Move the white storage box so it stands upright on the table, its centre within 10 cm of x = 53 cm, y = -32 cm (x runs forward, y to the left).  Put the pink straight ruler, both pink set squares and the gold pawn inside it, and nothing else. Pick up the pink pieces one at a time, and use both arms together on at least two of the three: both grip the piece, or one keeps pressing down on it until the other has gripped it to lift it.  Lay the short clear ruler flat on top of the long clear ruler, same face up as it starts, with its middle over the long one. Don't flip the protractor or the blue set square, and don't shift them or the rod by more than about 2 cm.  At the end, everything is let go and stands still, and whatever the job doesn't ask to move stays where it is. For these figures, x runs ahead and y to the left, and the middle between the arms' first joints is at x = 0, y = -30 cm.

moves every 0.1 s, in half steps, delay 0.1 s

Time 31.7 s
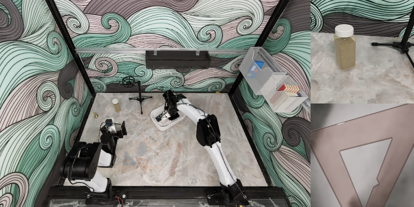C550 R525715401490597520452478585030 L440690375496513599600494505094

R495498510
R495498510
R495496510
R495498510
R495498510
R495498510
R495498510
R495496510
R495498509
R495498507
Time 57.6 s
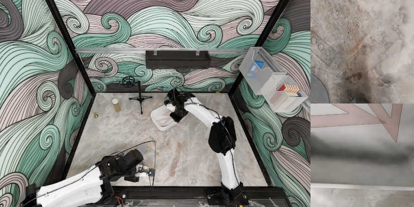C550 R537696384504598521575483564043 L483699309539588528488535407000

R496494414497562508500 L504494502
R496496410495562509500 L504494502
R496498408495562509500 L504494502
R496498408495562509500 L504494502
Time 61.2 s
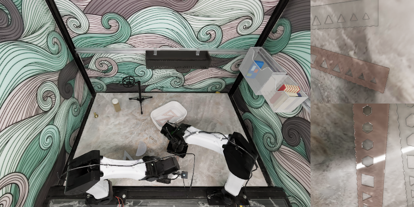C550 R530710332498600498593501463048 L521708310540587528488536407000

R513500487
R513498489
R510496495
R508498497
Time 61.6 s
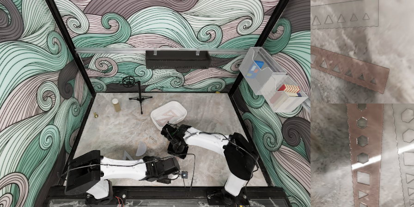C550 R531710331499600498593500462048 L521708310540587528489536407000

R508500499
R508500499
R508500499
R508500499
R508500499
R508500499
R508500499
R506500499
R504500500
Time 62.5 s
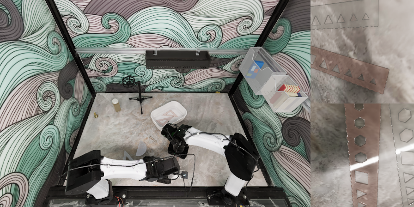C550 R531710331500600498593500462048 L521708310540587529489536407000

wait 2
R502518500502496500500 L508520503
R502536498504492502500 L519538506
R500542500504494502500 L523546508
R491538507505494506500 L521542508
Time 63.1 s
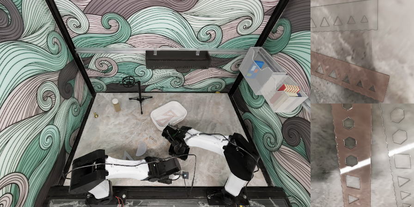C550 R534713329502600497593497463048 L523712310539587528488535407000

R483530514505496506500 L517528507
R485530511505496506500 L510522505
R489530509 L502520504
R493532507 L496518502
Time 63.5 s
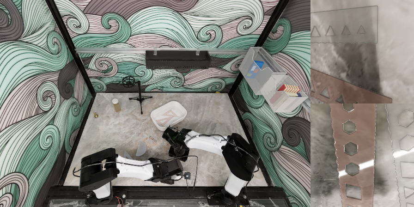C550 R533716330499600500593500463048 L526716311541587528489536407000

R493528507 L490520501
R492528505 L486522499
R496528502 L482524498
R496528502498496496500 L478528496499500506500
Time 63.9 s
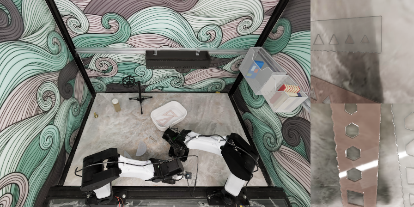C550 R532718330498600501593502463048 L528717311542586529490536407000

R498532500495496494500 L476528496499500508500
R500534500495496494500 L473530494497500508500
R498528500495496494500 L471530495497500510500
R498524500496496496500 L469532493497500510500
